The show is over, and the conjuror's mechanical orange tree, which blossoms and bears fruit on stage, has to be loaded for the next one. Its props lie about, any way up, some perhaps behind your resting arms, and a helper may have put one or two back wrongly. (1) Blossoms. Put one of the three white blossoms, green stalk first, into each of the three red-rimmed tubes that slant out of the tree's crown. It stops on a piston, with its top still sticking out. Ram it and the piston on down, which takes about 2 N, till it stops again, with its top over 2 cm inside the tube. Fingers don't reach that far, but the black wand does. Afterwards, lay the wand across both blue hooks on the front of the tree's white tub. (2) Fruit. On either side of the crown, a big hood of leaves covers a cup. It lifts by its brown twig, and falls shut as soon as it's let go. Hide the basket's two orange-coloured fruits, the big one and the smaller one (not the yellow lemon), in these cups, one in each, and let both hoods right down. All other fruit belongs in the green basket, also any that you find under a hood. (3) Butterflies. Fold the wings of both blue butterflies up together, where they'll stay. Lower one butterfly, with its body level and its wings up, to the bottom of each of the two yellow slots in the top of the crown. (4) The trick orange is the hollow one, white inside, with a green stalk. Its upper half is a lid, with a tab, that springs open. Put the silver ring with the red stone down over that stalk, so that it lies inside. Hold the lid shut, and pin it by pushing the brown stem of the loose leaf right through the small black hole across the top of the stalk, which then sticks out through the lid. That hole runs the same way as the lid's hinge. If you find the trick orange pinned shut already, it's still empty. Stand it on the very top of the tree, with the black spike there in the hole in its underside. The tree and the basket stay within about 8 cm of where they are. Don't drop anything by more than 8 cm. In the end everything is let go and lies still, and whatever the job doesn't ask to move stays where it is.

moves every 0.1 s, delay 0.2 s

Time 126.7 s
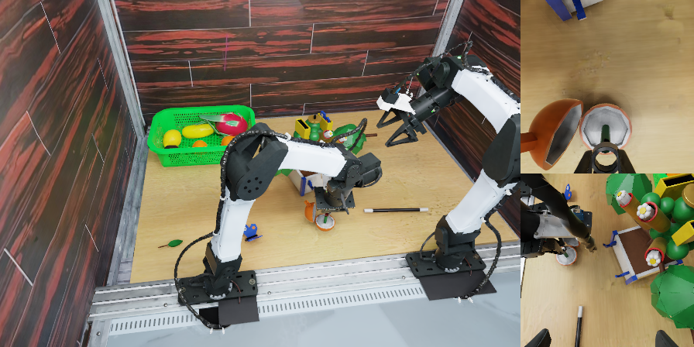C543 R584645439433574497493498600076 L549691412495594535600503508022

hold
hold
hold
hold
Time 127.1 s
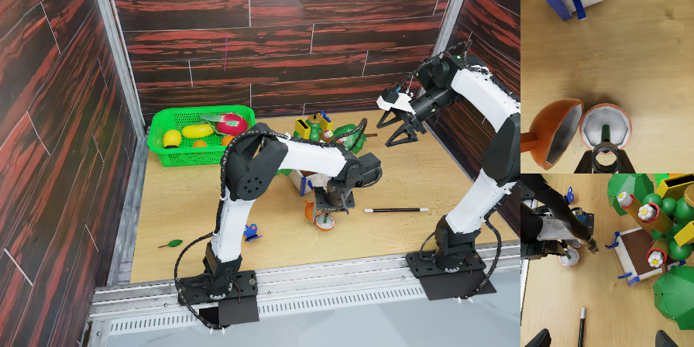C543 R583645439432574496493499600076 L549691412494594535600503508022

hold
L500507500
L500513500
L500518500
L499521500
L499520500
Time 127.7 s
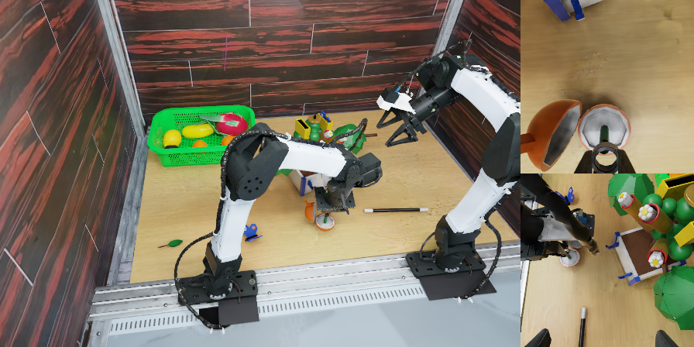C543 R583644439432574496493500600076 L549692413495594535600502508022

L500514500
L500513500
L499513500
L498516499
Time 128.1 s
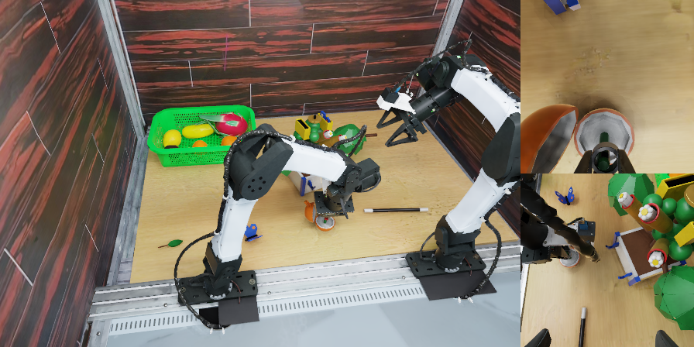C543 R583644439432574496493500600076 L550695413495594535600503508022

L499517499
L499514499
L499511499
L498508499
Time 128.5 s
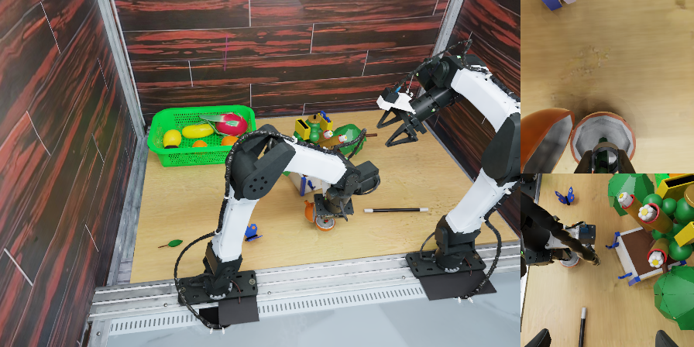C543 R583644439432574496493500600076 L550698413494594535600503508022

L498507499
L498507499
L498506499
L498506499
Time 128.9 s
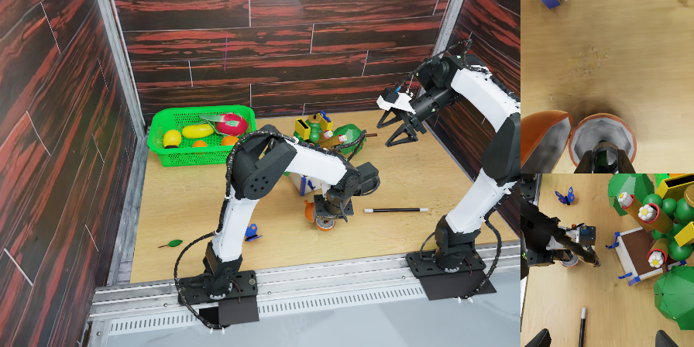C543 R583644439432574496493500600076 L550699413494594535600503508022

L499505499
L499504499
L499504499
L499504499
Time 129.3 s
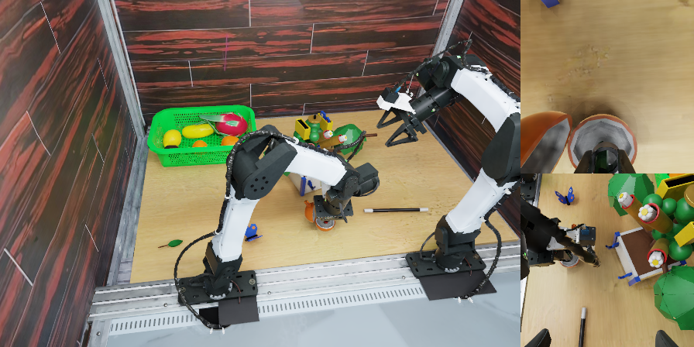C543 R583644439432574496493500600076 L549699413495593535600502508022

L498504499
L499504499
L499504499
L498504499
L498504499
L498504499
L499504499
L499504499
L499504499
L499504499
L499504499
L499504499
L499503499
L499503499
L499501499
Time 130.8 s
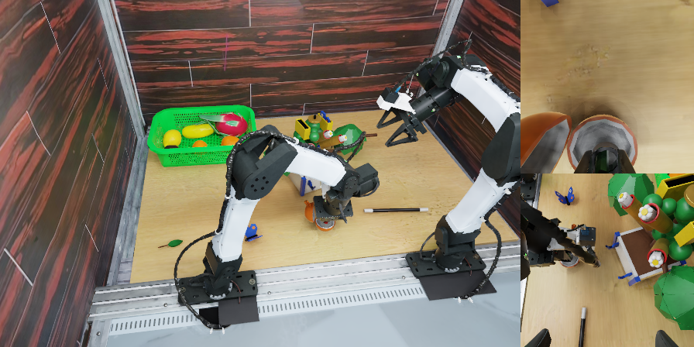C543 R583644439432574496493500600076 L549700413495593535600503508022

hold
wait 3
L499501499500500501514
L499500499500500500510
L499500500500500500506
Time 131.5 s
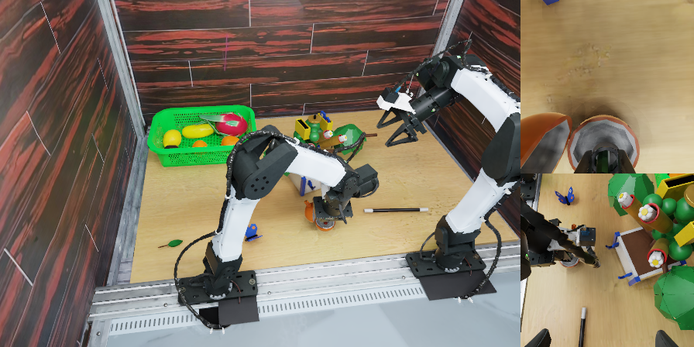C543 R583644439432574496493500600076 L549700413495593535600503508025

hold
hold
hold
L501492500
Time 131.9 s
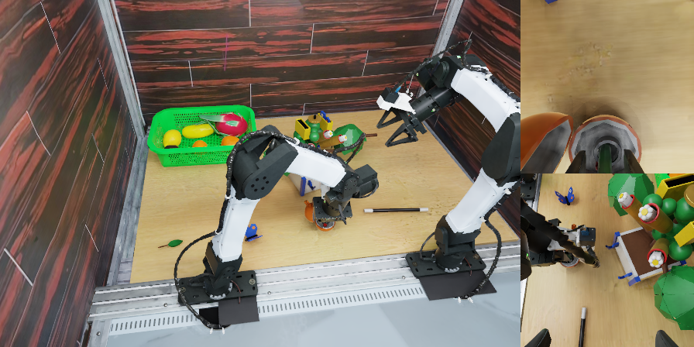C543 R583644439432574496493500600076 L549701413494594535600503508032

L501484500
L501477500
L501470501
L502465501
L500463500
L493455499501497499506
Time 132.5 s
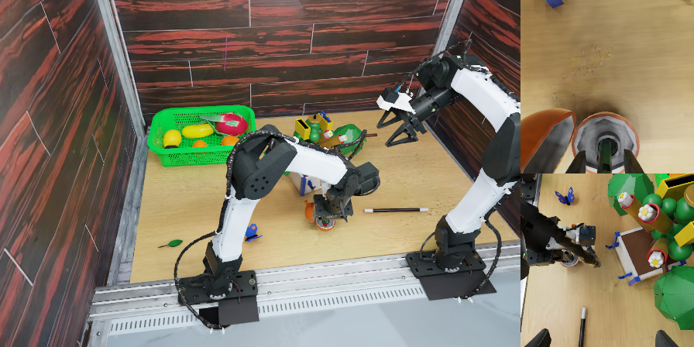C543 R583644439432574496493500600076 L549697413493594534600505508032

L485450497501494499506
L479446496501491500500
L470449496502486500500
L462454495502482501500
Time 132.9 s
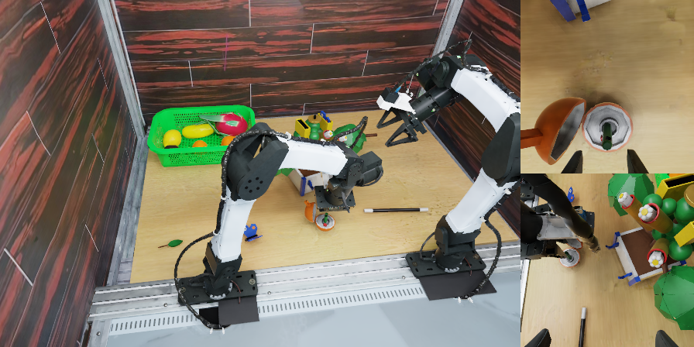C543 R583644439432574496493500600076 L548686412493594534599504511037

L461463495501483502500
L457473495501480502500
L454481494501478502500
L462487495501482501500
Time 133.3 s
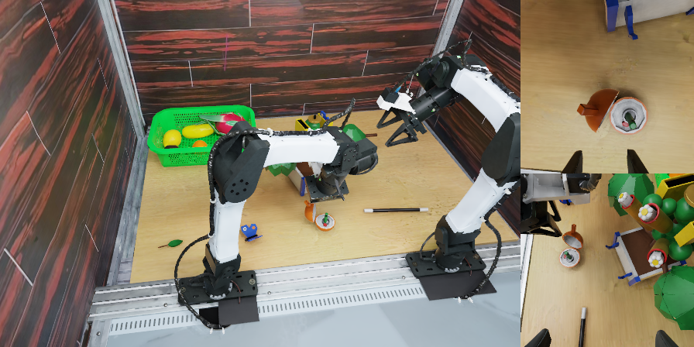C543 R583644439432574496493500600076 L539676411487593534596504526037

L458492493501481502500
L456495493502479502500
L463495494501482502500
L460495494502481502500
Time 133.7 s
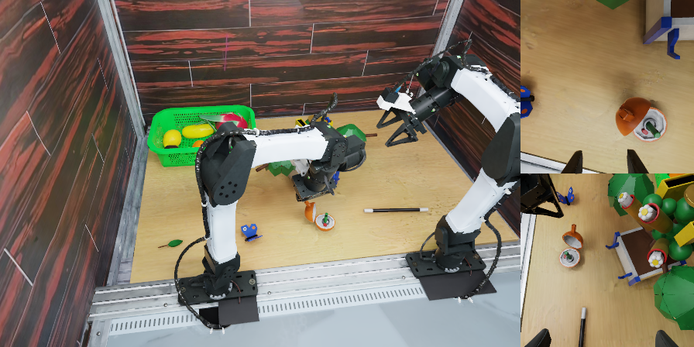C543 R583644439432574496493500600076 L528675410480593531590505544037

L457495493502479502500
L462496493501483502500
L460495493501481502500
L457497492501480502500
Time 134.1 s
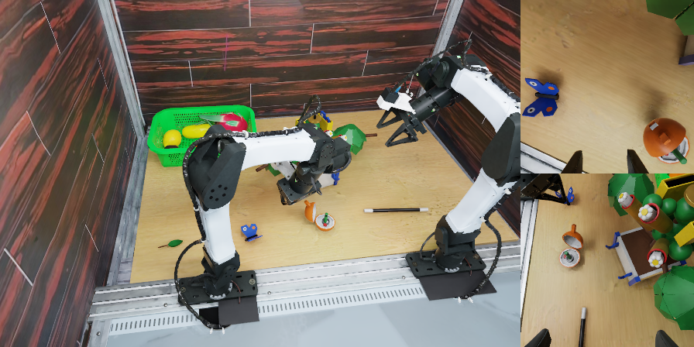C543 R583644439432574496493500600076 L517676408473592528579505560037

L463498492501483503500
R492509491500498500500 L465497491501485503500
R485518481500496500500 L468498492501486503500
R479526472500495500500 L463500491500484503500
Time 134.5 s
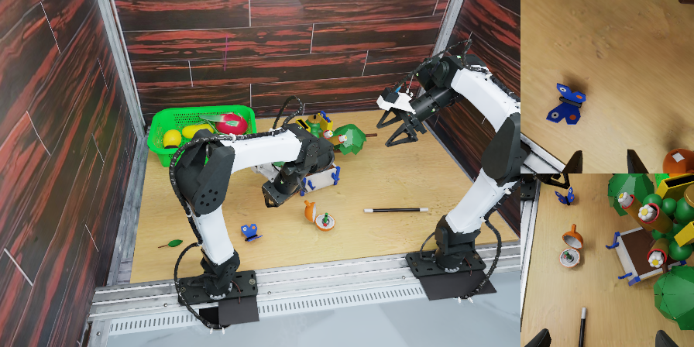C543 R583645439432573496493500600076 L508676408468592524568505573037

R484518477501496500500 L470498493500487503500
R482516482503497500500 L471499492500487503500
R479519484503497500500 L469501491500486503500
R475526478502495500500 L463503490500484503500
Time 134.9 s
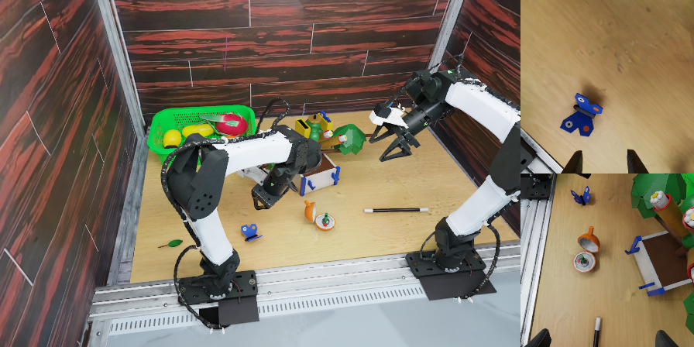C543 R577651430432573490487502599076 L500678407464591520558505582037

R482520486503497499500 L471500492500488502500
R480518492504499499500 L473500492500488502500
R475519493505499499500 L472502492500487503500
R469524489504497499500 L466505491500485503500
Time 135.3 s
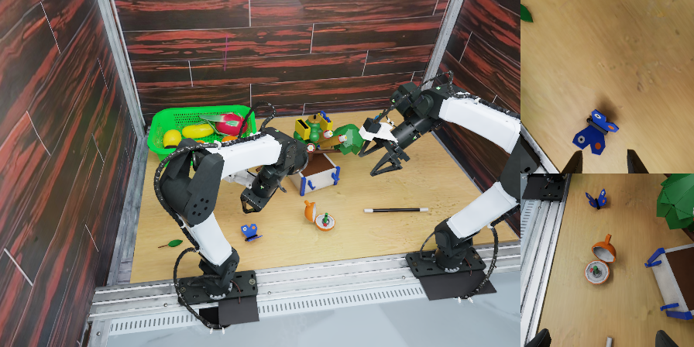C543 R570657422433572484481504598076 L492680405461591515545505589037

R476519494504499499500 L474503492500489502500
R475517498505500500500 L475503493501489502500
R471519498505500500500 L474505494501488502500
R465524494504498499500 L469508493501485502500
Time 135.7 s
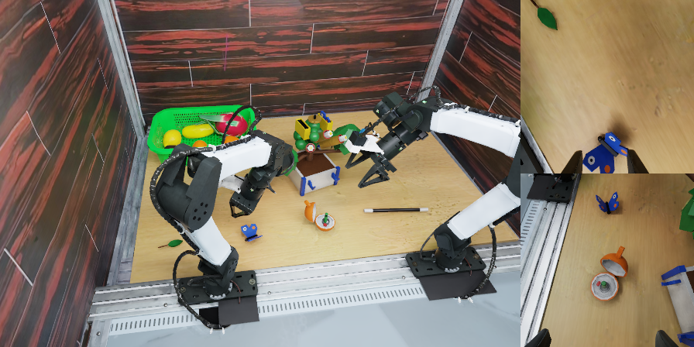C543 R561663417434572480475503597076 L484682404457590509533506594037

R472520499504500499500 L476505494501489501500
R471520501504501500500 L477504495502489501500
R469520499505500501500 L475505495502489501500
R463523494505498500500 L470508494501486502500
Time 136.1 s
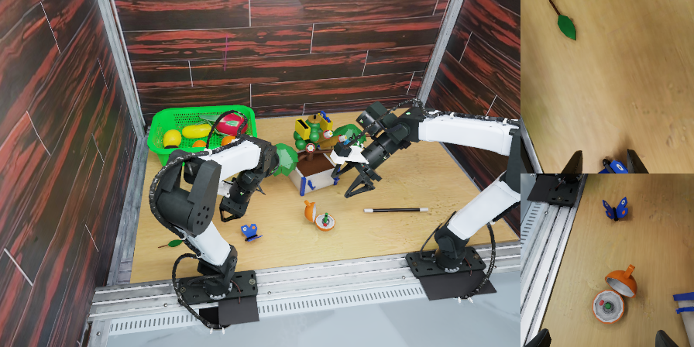C543 R552668413435572477471504596076 L476685402456590503519506598037

R471520498505500500500 L477505495500491502500
R469518500505500501500 L478505496500492502500
R466517500505500502500 L476506495500491502500
R459520497505499502500 L470508493500488502500
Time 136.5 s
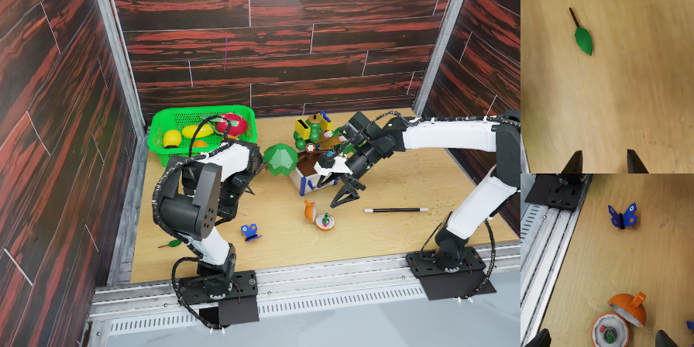C543 R543674409437573474466505594076 L468688401455589498504504600037

R467514500505500502500 L477505495500492502500
R464508504506500504500 L478505496500492502500
R458504506507500505500 L476506497500491502500
R451507503507498505500 L471509494500488502500
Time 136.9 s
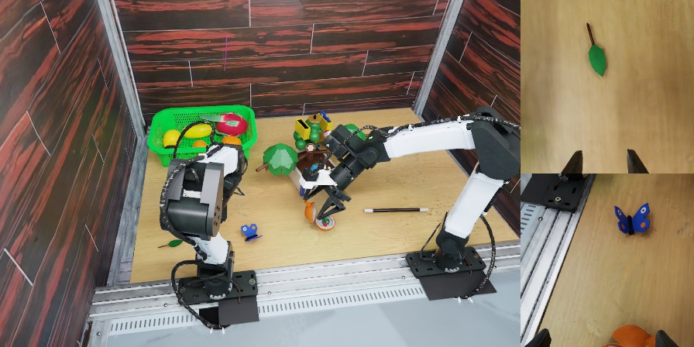C543 R535682405440574470463508593076 L460691400454589492490504599037

R462506503506499505500 L478507495499492502500
R462506504506500504500 L479507496499493502500
R459505505506500505500 L476508496499492501500
R452506504506499505500 L472510494499489502500
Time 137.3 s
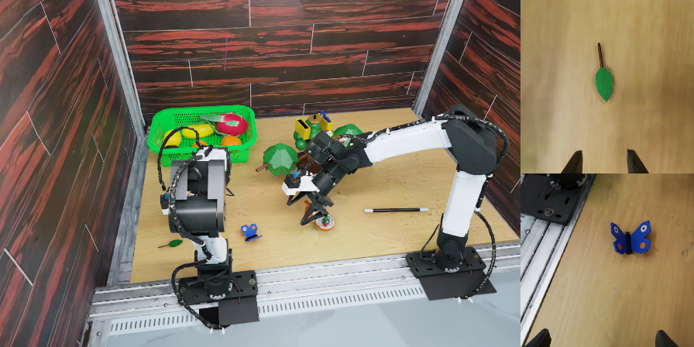C543 R524686404441574468460507591076 L453694399455588488477502597037

R461506503506499504500 L478508495498492501500
R467505504506499504500 L488504499
R470502504506500504500 L495500500
R471501504505500504500 L498498499
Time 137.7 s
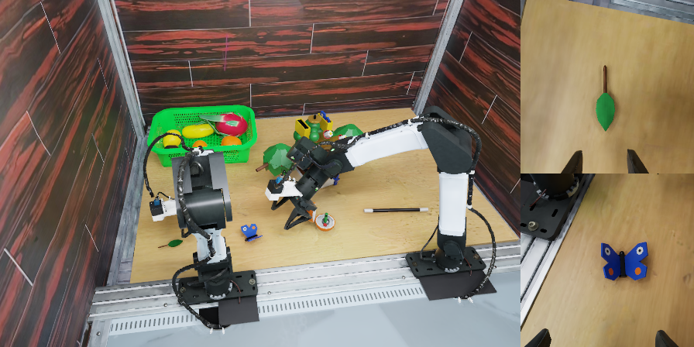C543 R513690403441574467457506590076 L445697398456588482465502594037

R474502503505500504500 L498498498
R478501504505500504500 L499498497
R481501504505501503500 L499498497
R482499504505501504500 L499498497
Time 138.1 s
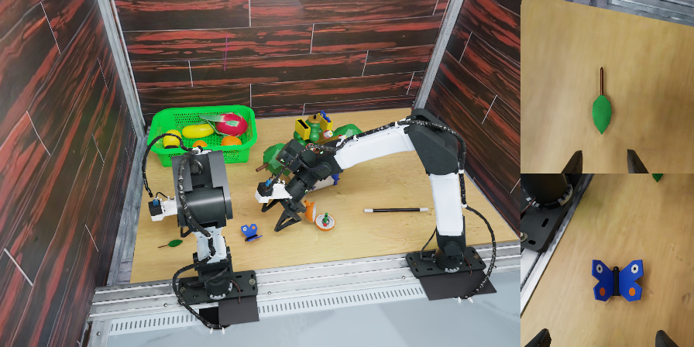C543 R506692402441574466455505589076 L445697398456588483466501594037

R483499503505501503500 L499498497
R483500503505500503500 L499498497
R482500504505500503500 L499498497
R486501504505501503500 L499498497
